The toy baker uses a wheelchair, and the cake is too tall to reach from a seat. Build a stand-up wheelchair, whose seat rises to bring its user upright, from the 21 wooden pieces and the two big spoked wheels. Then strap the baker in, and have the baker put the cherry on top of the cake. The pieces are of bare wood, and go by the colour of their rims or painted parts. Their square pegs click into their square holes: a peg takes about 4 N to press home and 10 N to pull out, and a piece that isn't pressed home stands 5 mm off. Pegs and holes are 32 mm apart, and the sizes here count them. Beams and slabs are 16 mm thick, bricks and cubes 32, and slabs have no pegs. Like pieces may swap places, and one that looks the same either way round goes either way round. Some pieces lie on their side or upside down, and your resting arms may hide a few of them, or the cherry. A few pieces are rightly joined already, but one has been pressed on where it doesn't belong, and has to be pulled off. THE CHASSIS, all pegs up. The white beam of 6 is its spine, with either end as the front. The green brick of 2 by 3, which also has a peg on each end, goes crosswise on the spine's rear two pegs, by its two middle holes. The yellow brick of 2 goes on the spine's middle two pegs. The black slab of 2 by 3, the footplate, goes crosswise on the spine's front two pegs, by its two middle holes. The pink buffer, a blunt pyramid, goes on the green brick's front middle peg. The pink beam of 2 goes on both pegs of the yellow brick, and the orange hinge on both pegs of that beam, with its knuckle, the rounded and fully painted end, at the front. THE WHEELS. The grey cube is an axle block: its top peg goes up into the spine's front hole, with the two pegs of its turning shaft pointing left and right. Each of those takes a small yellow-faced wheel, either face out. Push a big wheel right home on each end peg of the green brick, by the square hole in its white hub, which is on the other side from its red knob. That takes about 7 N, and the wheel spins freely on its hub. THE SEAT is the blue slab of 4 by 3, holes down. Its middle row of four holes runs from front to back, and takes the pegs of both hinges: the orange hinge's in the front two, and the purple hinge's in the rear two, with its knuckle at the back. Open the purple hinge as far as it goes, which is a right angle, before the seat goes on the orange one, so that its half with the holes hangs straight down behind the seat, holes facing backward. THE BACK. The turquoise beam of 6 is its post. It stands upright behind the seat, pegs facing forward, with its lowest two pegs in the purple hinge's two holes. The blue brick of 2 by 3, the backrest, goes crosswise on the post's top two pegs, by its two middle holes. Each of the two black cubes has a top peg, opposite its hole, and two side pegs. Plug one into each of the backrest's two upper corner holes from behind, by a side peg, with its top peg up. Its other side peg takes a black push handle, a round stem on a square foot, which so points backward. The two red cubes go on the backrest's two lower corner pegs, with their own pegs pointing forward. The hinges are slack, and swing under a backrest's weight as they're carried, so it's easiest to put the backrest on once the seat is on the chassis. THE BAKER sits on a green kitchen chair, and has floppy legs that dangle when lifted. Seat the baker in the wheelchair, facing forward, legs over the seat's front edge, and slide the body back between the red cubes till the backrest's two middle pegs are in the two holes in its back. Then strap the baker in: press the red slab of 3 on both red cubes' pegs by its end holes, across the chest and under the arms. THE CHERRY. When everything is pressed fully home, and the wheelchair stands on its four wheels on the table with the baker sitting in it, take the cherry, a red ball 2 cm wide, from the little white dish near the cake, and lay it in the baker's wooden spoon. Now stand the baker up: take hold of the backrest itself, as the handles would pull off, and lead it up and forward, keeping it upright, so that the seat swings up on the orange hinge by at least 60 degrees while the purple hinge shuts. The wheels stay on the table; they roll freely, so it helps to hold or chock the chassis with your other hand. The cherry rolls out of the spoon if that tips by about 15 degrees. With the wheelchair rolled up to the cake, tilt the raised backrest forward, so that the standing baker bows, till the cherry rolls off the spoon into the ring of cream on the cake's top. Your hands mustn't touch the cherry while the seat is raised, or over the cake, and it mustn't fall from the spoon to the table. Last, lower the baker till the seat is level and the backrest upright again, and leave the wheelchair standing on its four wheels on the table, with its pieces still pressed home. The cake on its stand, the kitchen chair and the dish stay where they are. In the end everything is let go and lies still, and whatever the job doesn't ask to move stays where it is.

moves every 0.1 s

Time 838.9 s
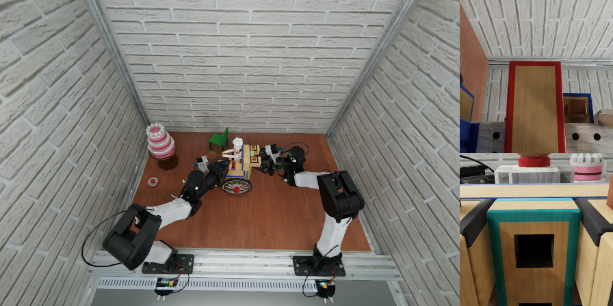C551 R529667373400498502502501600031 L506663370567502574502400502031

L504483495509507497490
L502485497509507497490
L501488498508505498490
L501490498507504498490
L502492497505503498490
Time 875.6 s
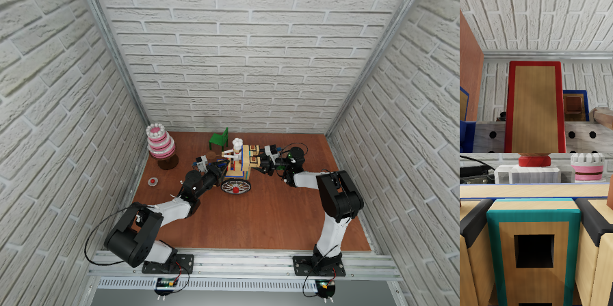C551 R529667373400498502502501600031 L505663370570500571499400500031

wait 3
R498500500
R497500500
R496500500
R496500501
R495500501
R493500501
R493500501
R492500501
R492500501
R492500501
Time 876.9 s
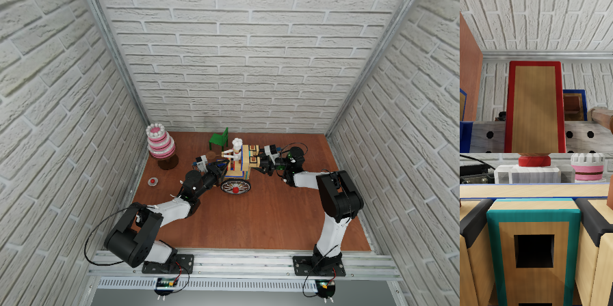C551 R528667373400498502502501600031 L505663370570499571499400500031

R493500501
R493500501
R494500501
R495500501
R495500501
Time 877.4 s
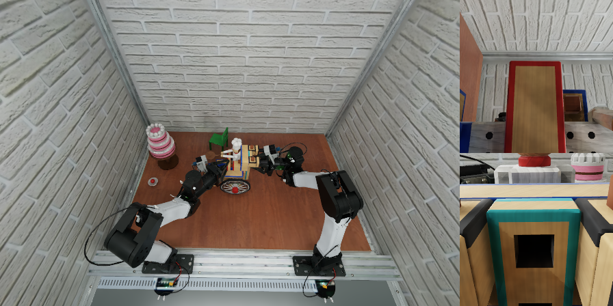C551 R528667373400498502502501600031 L505663370570499572499400500031

R496500501
R497500501
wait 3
R498500500 L504500498500502500490
R497500498500499501490 L507499496
R495500497 L511499493500506500490
R493500495 L515499489500508500490
R491500494500497501490 L520499485500512500490
R489500492500497501490 L525499481501515500490
R489500492500497501490 L525499480501515500490
R487500491500496501490 L528499477501517500490
R486500490500496501490 L531499474501519500490
R485500489500495501490 L533499472501520500490
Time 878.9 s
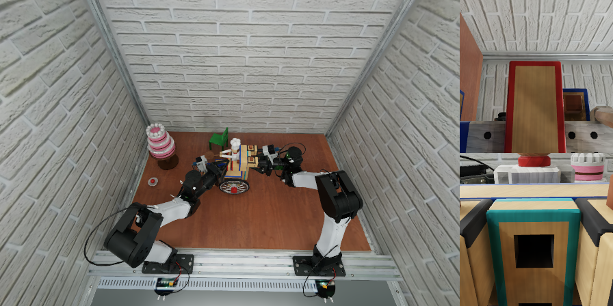C551 R526667373400498503503501600031 L505663370570499572499400500031

R485500489500495501490 L534498471501521500490
R484500488499495501490 L536499469501522501490
R484500487499495501490 L538499467501524501490
R483500487499494501490 L539498465501525501490
R482500486499494501490 L540498464501526501490
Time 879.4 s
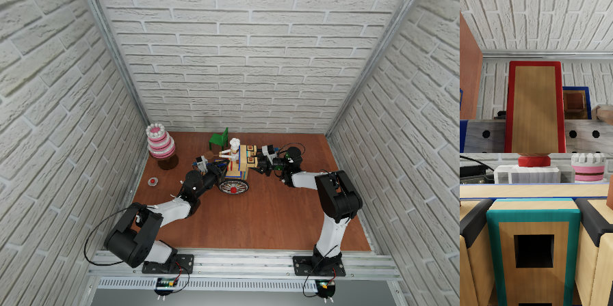C551 R526667372400498503503501600031 L505663370570499571499400500031

R483500487499494501490 L540499464501526501490
R484500487499494501490 L539498465501525500490
R484500487499494501490 L539498465500525500490
R484500487499494501490 L539498465500525500490
R484500487499494501490 L539499465501525500490
R484500487499494501490 L539498465501525500490
R484500487499494501490 L539498465501525500490
R484500487499494501490 L539498465501525500490
R484500487499494501490 L539498465501525500490
R484500487499494501490 L539498465500525500490
R484500487499494501490 L539498465501525500490
R484500487499494501490 L539498465501525500490
R486500489499495501490 L532499471501521500490
R488500491499496501490 L525499477500517500490
R492500493500497501490 L518499484500512500490
R495500495500498501490 L512499489500508500490
R495500495 L512499490500508500490
R497500497 L507499494500505500490
R499500498500499501490 L503499497500502500490
R500500499 L502500498
R501500500 L499499500500500500490
R502500500500500501490 L497500502500498500490
R503500501 L495500503500497500490
R504500501 L494500504500496500490
R505500502 L493499505500495500490
R506500503500501501490 L491500506500495500490
R507500503 L490500507500494500490
R507500503 L490500507500494500490
R507500503 L490500507500494500490
R507500503 L490500507500494500490
R507500503 L490500507500494500490
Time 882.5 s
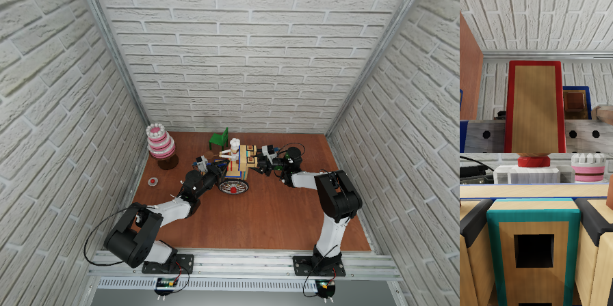C551 R526667372400498502502501600031 L505663370570499571500400500031

R505500502 L491500506500494500490
R504500501 L491500506500494500490
R504500501 L491500506500494500490
R505500501 L491500506500494500490
R505500501 L491500506500494500490
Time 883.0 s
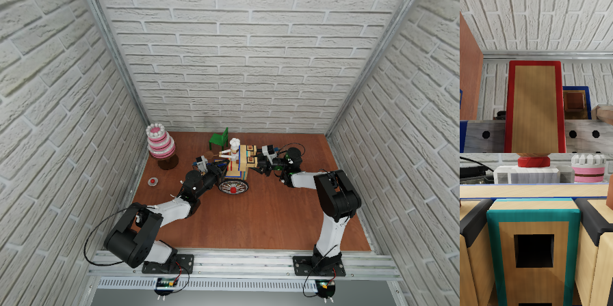C551 R526667373400497502502501600031 L505663370570500572500400500031

R504500501 L491500506500494500490
R503500501 L495500504500496500490
R501500500 L498499501500498500490
R500500500 L500499500500499500490
R499501500500500501490 L502499498500500500490
L502499498
L502499499
L502499498500500500514
L502499498500500500511
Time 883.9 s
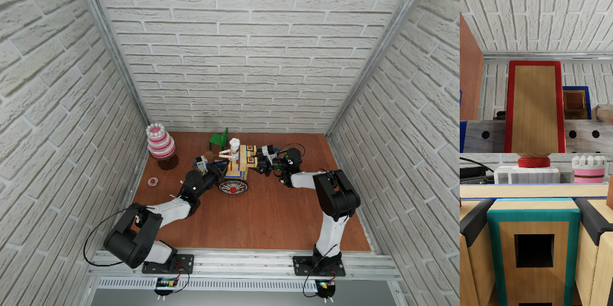C551 R526667373400496502502501600031 L505662370569499572500400499036

L502499499500500500509
L505502497
L507503496499504500500
L508504495499504500500
L500504486499505500500
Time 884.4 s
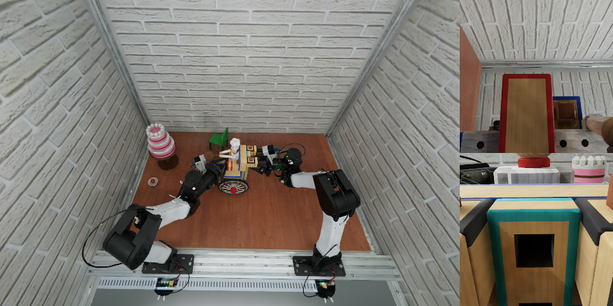C551 R526667373400496502502501600031 L503661371566498575500400498041

L494504479499505500500
L490505474499505501500
L496507478498506501500
L500512480496507502500
L502518482495508503500
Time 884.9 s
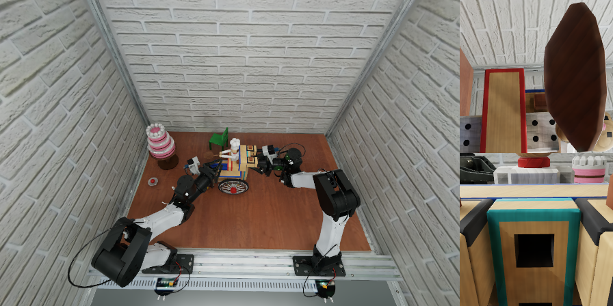C551 R526667373400496502502501600031 L497658366564495577498400495041

L501519481494508503500
L503517482495508502500
L504516483495508502500
L505517484495508502500
L504516485495507502500
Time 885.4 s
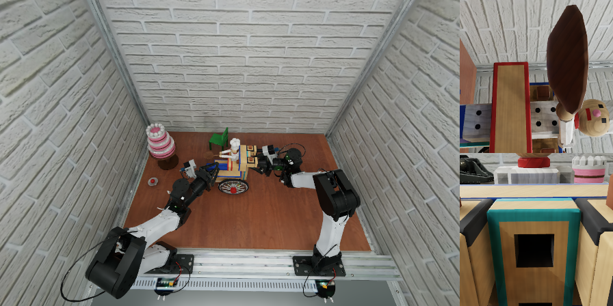C551 R526667373400496502502501600031 L494659363564495577498400495041

L504516484495507502500
L506516486495508502500
L508516489495508502500
L510517491495508502500
L510517491495508502500
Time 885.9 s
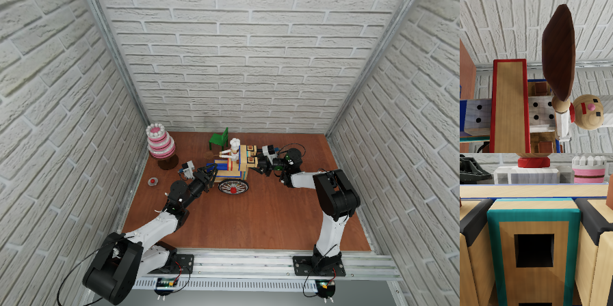C551 R526667373400496502502501600031 L493658361564495576498400494041

L510517491495507502500
L510516491495507502500
L510516491495507502500
L510516492495507502500
L510516491495507502500
L510515491495507502500
L510515491495507502500
L510515491495507502500
L510515492495507502500
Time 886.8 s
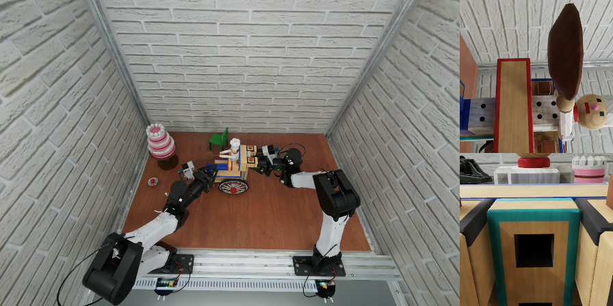C551 R526667373400496502502501600031 L492659361565496576499400495041

L510514491496507502500
L510514492496507502500
L510514491496507502500
L510514491496507502500
L510514492496507502500
L510514492496507502500
L510514491496507502500
L510514491496507502500
L510514492496507502500
L510514492496507502500
L510514492496507502500
L510514491496507502500
L510514491496507502500
L509513492496506502500
L508512493496506501500
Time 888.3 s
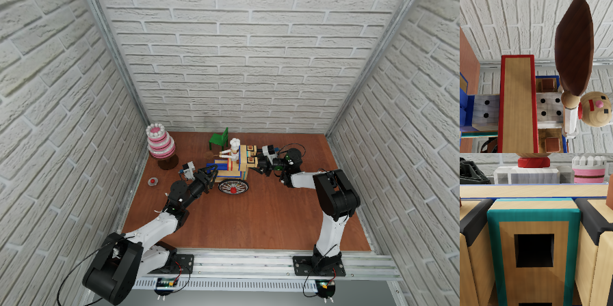C551 R526667373400496502502501600031 L493660361565496576499400496041

L508511494496506501500
L508511494497505501500
L508511494497505501500
L507511494497505501500
R500500499500502500490 L495511489496504502500
R500500498500504500490 L484512482495504502500
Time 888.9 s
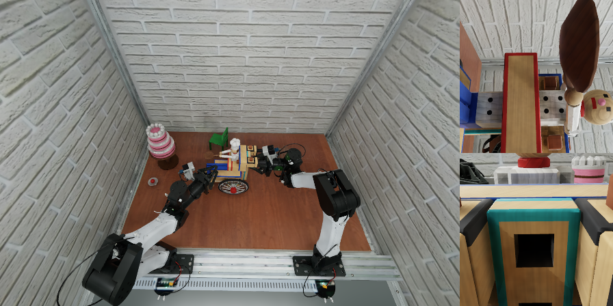C551 R526667372400496503503501600031 L491660360565497576499400497041

R500500497500507500490 L474517488489501503500
R499500496499509500490 L472523497483498504500
R498500495499511500490 L474533504475497505500
R496500495499513500490 L476535507471496505500
R496500495499513500490 L476528505471495503500
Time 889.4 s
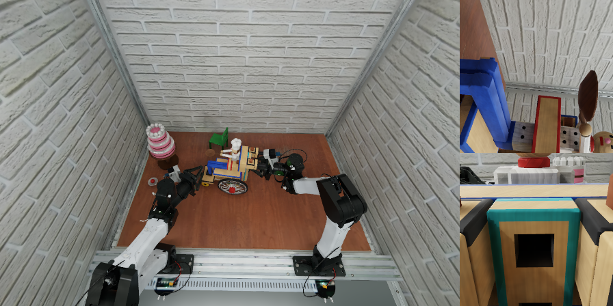C551 R527667370401496517517501599031 L476665362555514582503401514041

R496500495499513500490 L476527502471494502500
R493500496499513500490 L476529502471493502500
R490500497499514500490 L477530503471492501500
R480500503499511500490 L476530504471491501500
R472499508499507500490 L474530504471490501500
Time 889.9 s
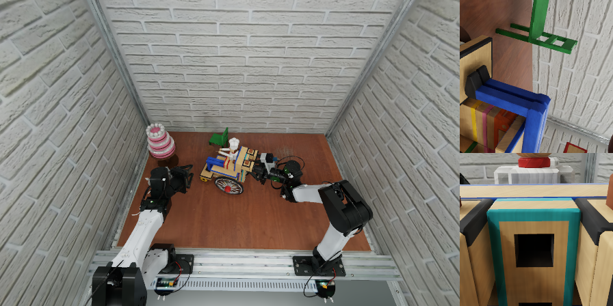C551 R523667369406496533533500595031 L463671366542539582501410543041

R465499513499504500490 L472529501471489501500
R462498516 L472528498472488501500
R461498516 L472527496472488501500
R462498516 L471526494471487501500
R463498515 L469524498471487500500
